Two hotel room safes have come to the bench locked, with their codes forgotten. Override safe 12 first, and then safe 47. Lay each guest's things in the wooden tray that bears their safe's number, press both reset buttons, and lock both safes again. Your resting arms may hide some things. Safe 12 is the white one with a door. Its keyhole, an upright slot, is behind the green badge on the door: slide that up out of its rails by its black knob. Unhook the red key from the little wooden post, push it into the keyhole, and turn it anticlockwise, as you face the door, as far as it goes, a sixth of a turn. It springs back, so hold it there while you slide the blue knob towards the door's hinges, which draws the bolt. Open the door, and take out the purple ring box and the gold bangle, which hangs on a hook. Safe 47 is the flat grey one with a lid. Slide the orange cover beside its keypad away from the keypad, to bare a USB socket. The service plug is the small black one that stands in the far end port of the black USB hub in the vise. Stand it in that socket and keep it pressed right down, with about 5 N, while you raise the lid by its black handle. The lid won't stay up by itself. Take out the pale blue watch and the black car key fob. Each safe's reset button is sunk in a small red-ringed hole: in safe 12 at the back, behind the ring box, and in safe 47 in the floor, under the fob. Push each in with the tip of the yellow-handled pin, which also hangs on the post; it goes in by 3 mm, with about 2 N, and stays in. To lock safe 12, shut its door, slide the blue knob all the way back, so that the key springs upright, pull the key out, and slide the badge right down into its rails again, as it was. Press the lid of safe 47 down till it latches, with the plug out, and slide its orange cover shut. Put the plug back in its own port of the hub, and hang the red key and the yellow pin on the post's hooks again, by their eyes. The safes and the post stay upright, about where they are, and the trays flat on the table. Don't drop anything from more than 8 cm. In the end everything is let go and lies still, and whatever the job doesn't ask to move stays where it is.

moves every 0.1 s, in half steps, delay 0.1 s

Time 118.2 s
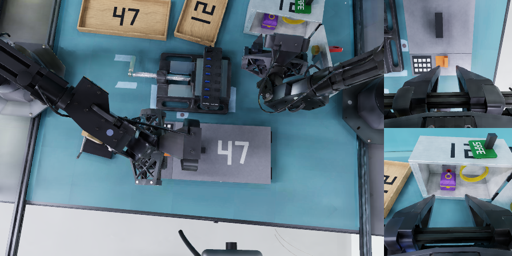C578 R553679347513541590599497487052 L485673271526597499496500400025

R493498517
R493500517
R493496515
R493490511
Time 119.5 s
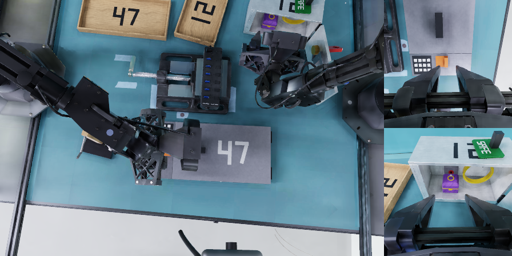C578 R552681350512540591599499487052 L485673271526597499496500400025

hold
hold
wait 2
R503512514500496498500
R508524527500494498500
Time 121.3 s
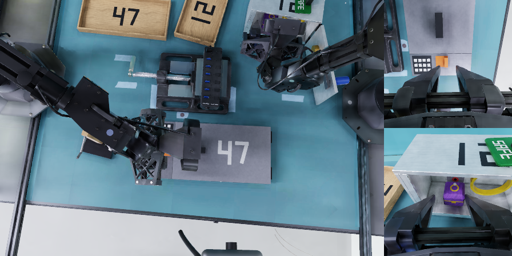C578 R552686362506540592600501493052 L485673271526597499496500400025

R513516507
R512516501
R512514499
R510512499
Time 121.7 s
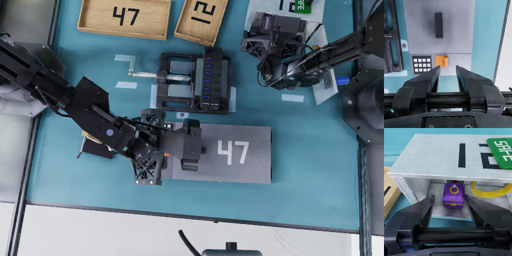C578 R553687363506540591600501493052 L485673271526597499496500400025

R510512499
R510512499
R510510499
R508506499
R502504500
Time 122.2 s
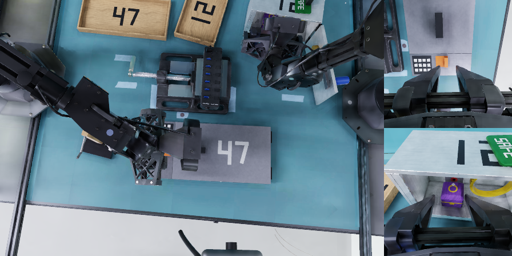C578 R553688363507540591600500493052 L485673271526597499496500400025

hold
hold
hold
hold
R500500500500500500477
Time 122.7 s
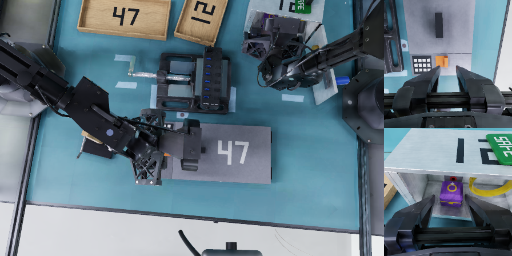C578 R554689363507541591600499493052 L485673271526597499496500400025

R500500500500500500477
R502500500500500500488
R500500500500500500492
R500500500500500500492
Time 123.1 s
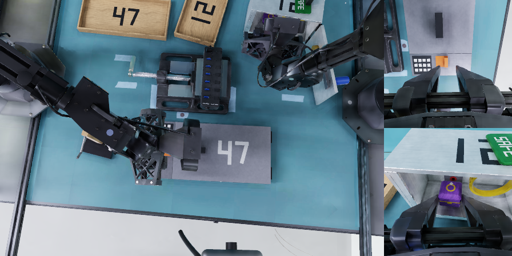C578 R554689363507541591600499493038 L485673271526597499496500400025

R502500500500500500492
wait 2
R500490496
R497480492
R494466472
R486454453
R479446434
R478442424
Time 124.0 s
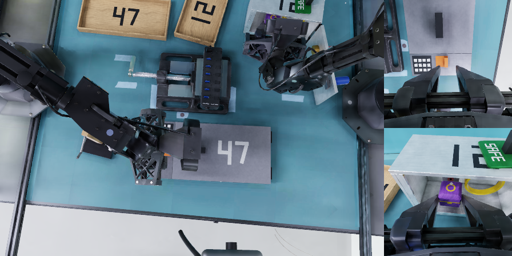C578 R554684359509541591600498491038 L485673271526597499496500400025

R468434422500500504490
R454430424500502506490
R436440453498506506490
R420450482497510506490
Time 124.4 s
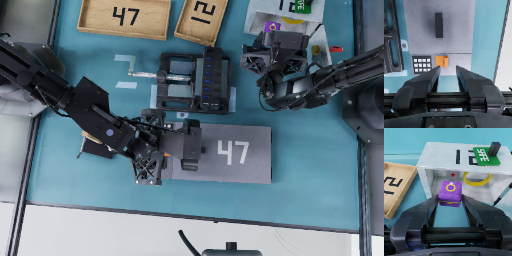C578 R549675347510541591600497491038 L485673271526597499496500400025

R414456503495512506490
R438472507496510504490
R437474511497510506490
R427474514496510504490
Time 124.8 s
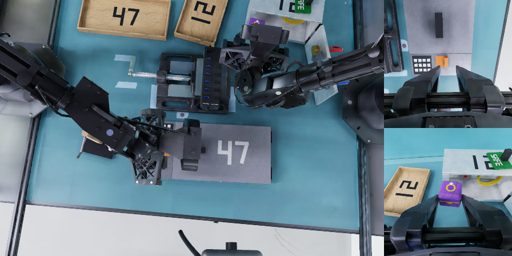C578 R538670346515543589599498485038 L485673271526597499496500400025

R417468517496512504490
R437474513498508504490
R442484527498508506490
R437490541497510506490
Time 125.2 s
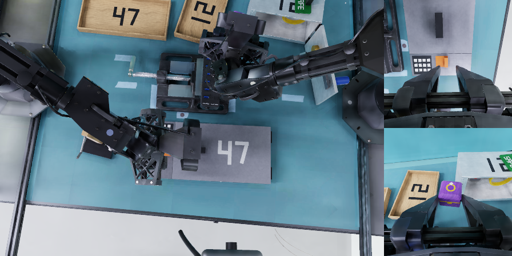C578 R527667349520545587598498479038 L485673271526597499496500400025

R432494556495514506490
R449490542497510506490
R451494544498508506490
R446498549498508506490
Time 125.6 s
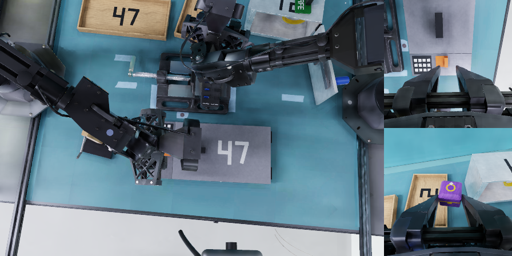C578 R519668357526548584596497472038 L485673271526597499496500400025

R441500561497510506490
R456494550498510506490
R464500551499508508490
R464508555499506508490
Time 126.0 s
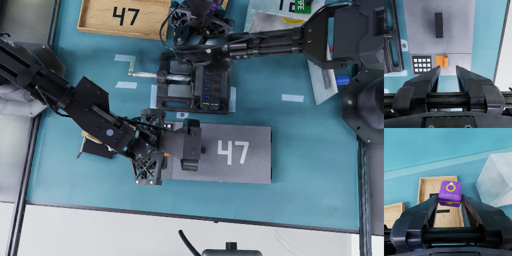C578 R512672366531550581594496466038 L485673271526597499496500400025

R465510561499506508490
R479514558500504506490
R488512547503500508490
R491508535502498506490
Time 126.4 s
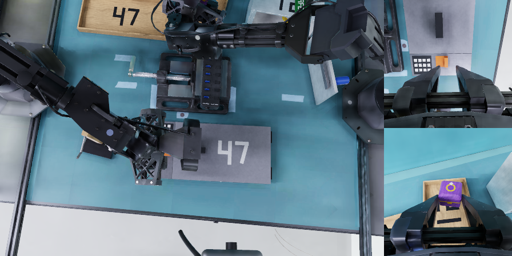C578 R510678376535551578592496462038 L485673271526597499496500400025

R488500527503496508490
R490496523503498508490
R490488519505498508490
R491488515504498506490
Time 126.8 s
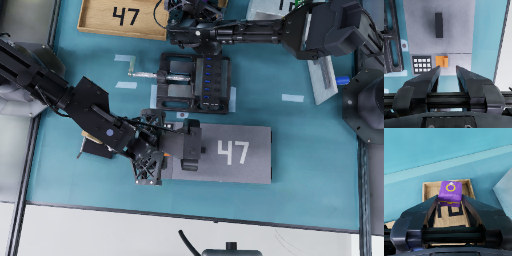C578 R510683380534552578592496462038 L485673271526597499496500400025

R489486515504498506490
R491490515502498506490
R491490517502498506490
R491488517502498506490
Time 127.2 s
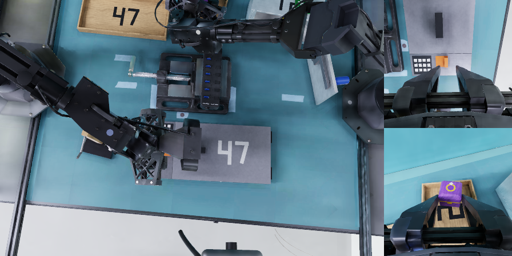C578 R511685382534552578592496462038 L485673271526597499496500400025

R491486513504498506490
R489482509504498506490
R488480505504498506490
R488478503502498506490
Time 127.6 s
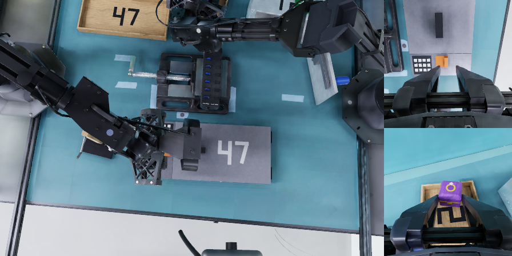C578 R511686383535552578592496462038 L485673271526597499496500400025

R488478505502498506490
R486476503502498506490
R488478503502498506490
R490480503502498506490
R492482501
R494482502
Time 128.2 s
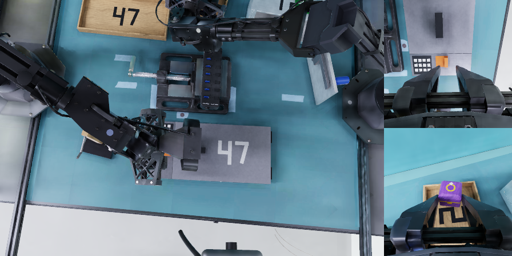C578 R510685384533552579593497463038 L485673271526597499496500400025

R496486502
R496488500
R498494500
hold
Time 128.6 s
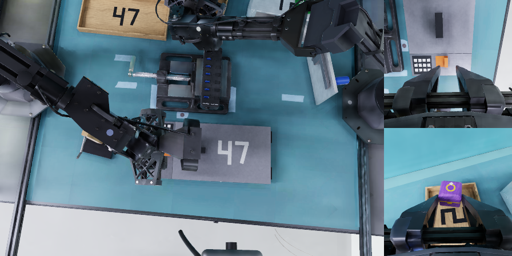C578 R510684384532552579593499463038 L485673271526597499496500400025

hold
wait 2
R502512502
R498518502502498502490
R502526502
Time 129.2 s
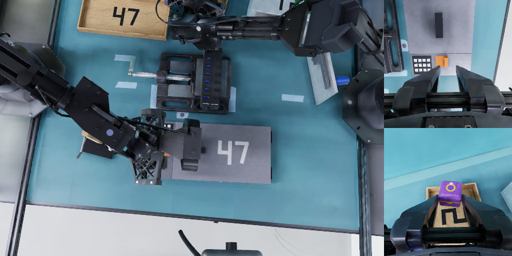C578 R509683384532552580593501463038 L485673271526597499496500400025

R504532500
R508530501
R510536497498498494490
R512542499497498492490
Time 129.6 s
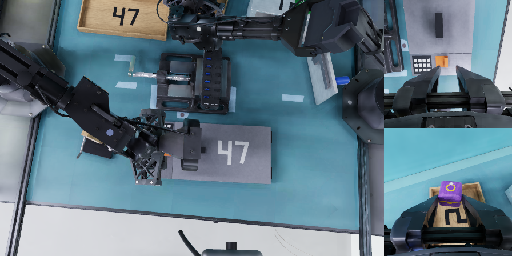C578 R508684385529551581593504464038 L485673271526597499496500400025

R510546497497498492490
R512546497497500492490
R514544499497500490490
R512538499497500492490
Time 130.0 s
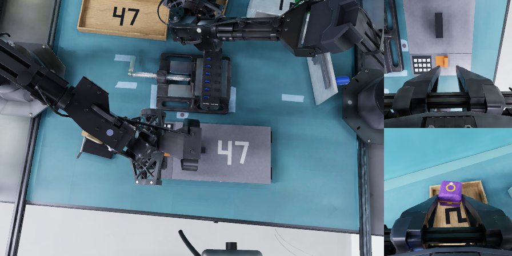C578 R508685385528552581593504464038 L485673271526597499496500400025

R512536497497500490490
R514536497497500490490
R512534499497500492490
R514534497497500490490
R510526499499500492490
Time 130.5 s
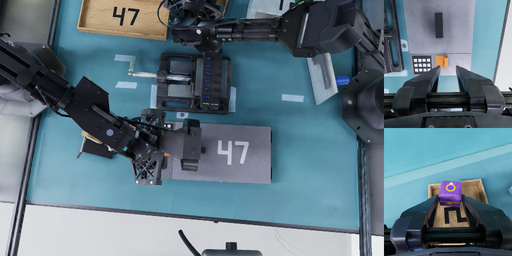C578 R508687384529552581593503465038 L485673271526597499496500400025

R508516499
R504508500
hold
hold
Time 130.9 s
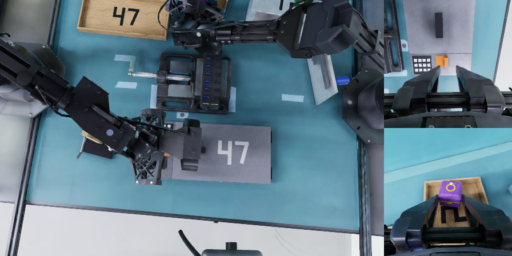C578 R509690384530551580593500464038 L485673271526597499496500400025

hold
hold
R500500500500500500514 L500520502
R500498500500500502514 L500538502
R500498500500500502509 L496554504
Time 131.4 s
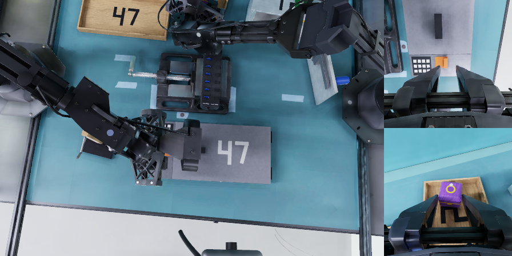C578 R510690384531551581593500464045 L486674271527596498495500400025

L495556506
R498474500 L493550507
R498452500 L497542506
R498424494 L495528492
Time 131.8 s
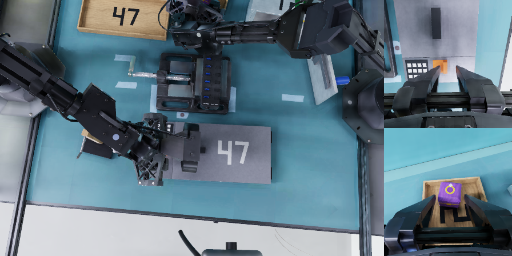C578 R510690384531551580594499465050 L486682271527596498495500400025

R495402490 L494516480
R495422488 L495508482
R492430471500496504500 L498502476
R486430451500492502500 L498502474
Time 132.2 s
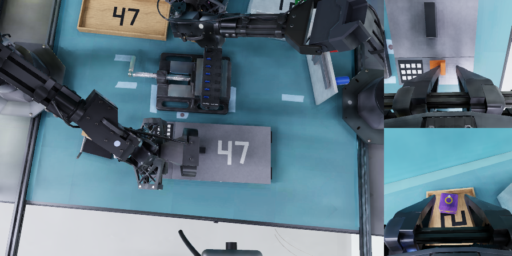C578 R511679384532551580593499464050 L485685269526596499496500400025

R481424435500490502500 L498502472
R494432424500488504472 L498502470
R514444421500486504472 L500502470
R526452422500488502485 L498502470
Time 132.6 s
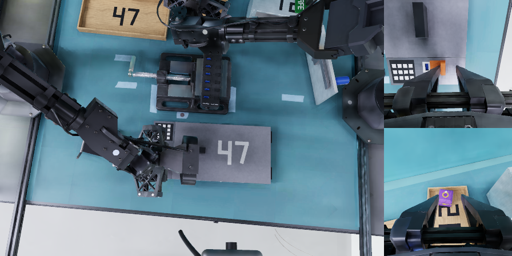C578 R510670375528550582595498468031 L485685265526596499496500400025

R536466427500488502500 L498502472
R544478430500488502500 L498502474
R550484430500488502500 L500502474
R532486449500492502500 L499502482
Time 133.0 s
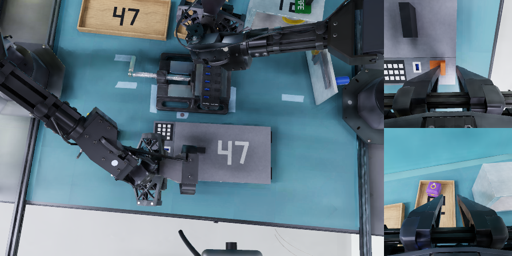C578 R518666363523550583596498474023 L485685261526597500496501400025

R538492455504492502500 L501500482
R550498452506492500500 L499500484
R560498445508492499500 L499500482
R537498459504492500500 L499500484
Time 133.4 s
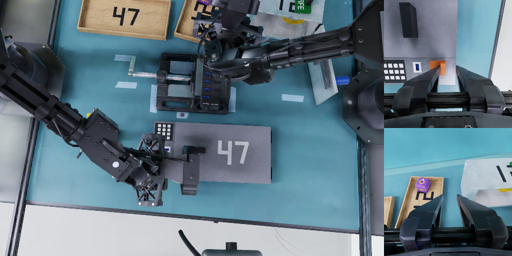C578 R526665356521548585597499477023 L485685261526597500497501400025

R544506468510494499500 L497498490
R560514477516496497500 L500494500
R574518476520496494500 L498492506
R548512478514496497500 L501492508
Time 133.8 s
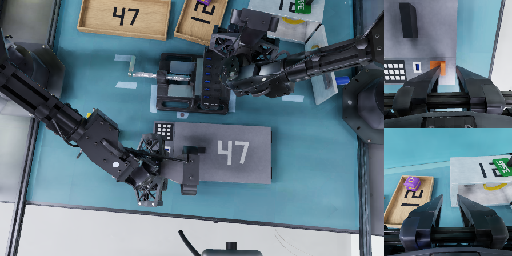C578 R536667351520541589598500479023 L485685261526597500496501400025

R551514482514496497500 L499478514
R563518485520498494500 L498466520
R569522482521498492500 L502456522
R549518484515498493500 L502468522
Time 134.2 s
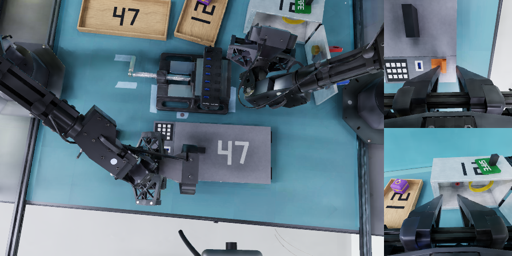C578 R546670349520532593598501479023 L484682262526597499495501400025

R540524495509498493500 L502466526
R538530503505498494500 L502462528
R539532505505500494500 L503462532
R532530503503500494500 L502466530
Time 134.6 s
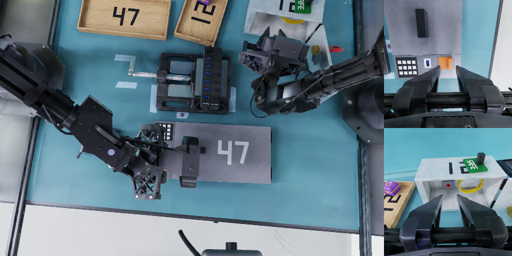C578 R553672348519526595598502480023 L485677265526597499495501400025

R526528502503500494500 L500474526
R520520500502500494500 L499482518
R518520503502500494500 L499484516
R518520505502500494500 L499486518
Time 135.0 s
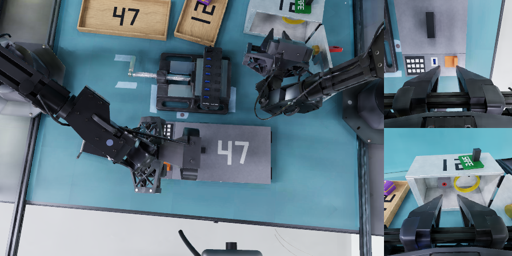C578 R555675349519525595598502480023 L485674268526597499495500400025

R521522506501500492500 L500484520
R521522508500500494500 L500484522
R521522508500502494500 L500484522
R518518505500502494500 L499488516
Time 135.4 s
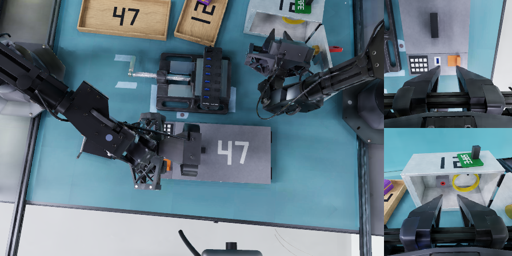C578 R557677350518525595598502481023 L485672269526597499495500400025

R514514501502502494500 L499490512
R512512499502502494500 L499494510
R512512499502500494500 L499494508
R512510499 L499494508
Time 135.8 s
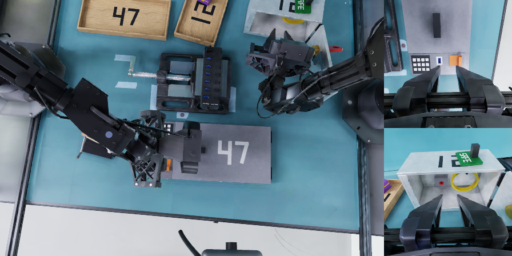C578 R557678350518525595598502481023 L485672270526597499495500400025

R510508499 L499494508
R508508499 L499494508
R506504500 L500496504
R506502500
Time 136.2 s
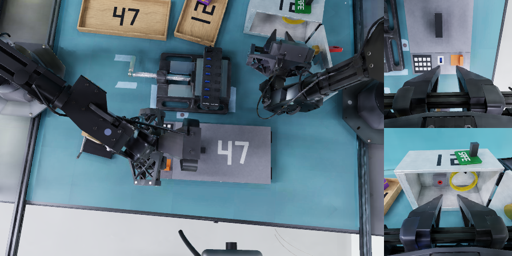C578 R558679351519524595598500481023 L485671271526597499495500400025

R502500500
hold
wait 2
R503502518502506500500
R509502535504512500500
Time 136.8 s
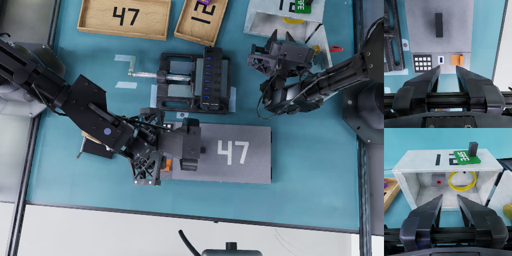C578 R559679351519523595598499480023 L485671271526597499495500400025

R512502547504514500500
R508502546504512502500
R503500534504508502500
R498500528
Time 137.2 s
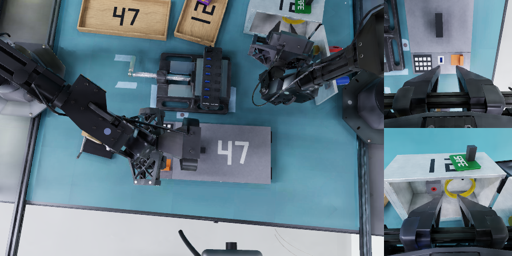C578 R562680357526521594596498473023 L485671271526597499495500400025

R496500524
R496500522
R495500514
R495500514
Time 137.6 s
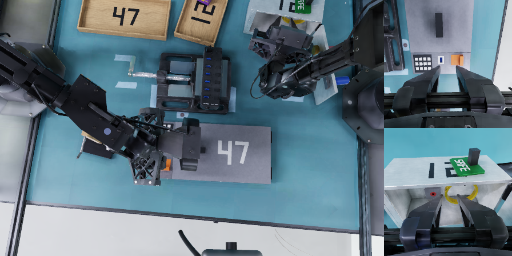C578 R562680361528520594596498472023 L485671271526597499495500400025

R493500517
R496500520
R495500518
R497500510
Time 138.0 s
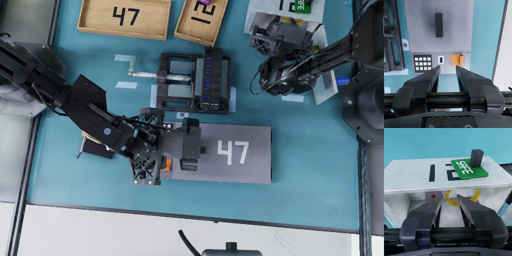C578 R563680363527520594596498472023 L485671271526597499495500400025

R495500506
R492500505
R494500504
R494498504
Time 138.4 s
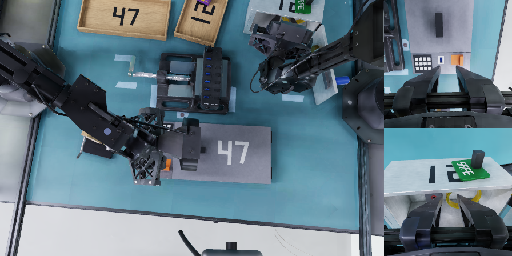C578 R562680364527520594596498472023 L485671271526597499495500400025

R496500502
hold
hold
hold
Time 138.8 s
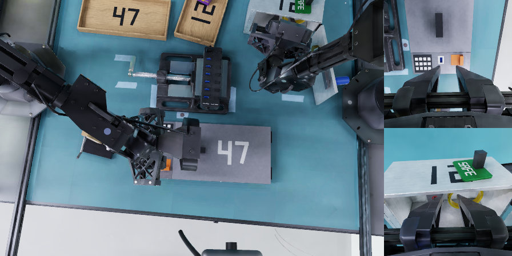C578 R562680364527520594596499472023 L485671271526597499495500400025

hold
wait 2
R500500500500502500478
R500500500500502500478
R502498500500500500491
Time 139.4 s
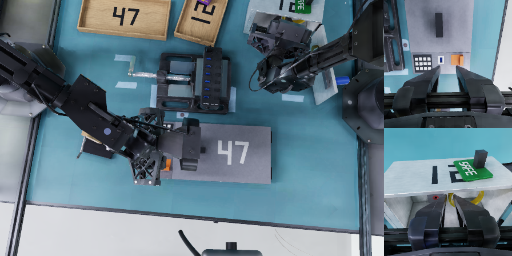C578 R562680364527520594596499472008 L485671271526597499495500400025

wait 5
R500492498
R500482494
R498482480
R493486468
